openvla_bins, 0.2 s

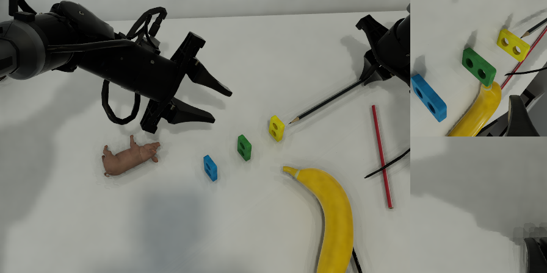R 283 -105 724, -13 34 93, 54 81 -22, 6. L 11 -49 598, 81 31 50, 49 -82 -30, 39. Camera 587, -4 -54 -84

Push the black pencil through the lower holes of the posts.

124 131 127 128 128 128 0 128 128 128 128 128 128 102
